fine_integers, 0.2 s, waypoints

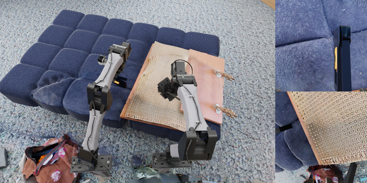R 304 -163 220, 37 29 -88, -67 -57 -47, 15. L 474 105 158, 20 35 -91, 87 -49 0, 91. Camera -156 -9 963, 53 -4 -85, -4 -100 1
30365,-16255,22023,-24377,11284,-3091,1503,47442,10461,15823,-24942,-14531,-5261,9064

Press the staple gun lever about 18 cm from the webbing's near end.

30430,-16273,22053,-24221,11359,-3116,1460,46765,10526,16040,-24839,-14420,-5090,9162
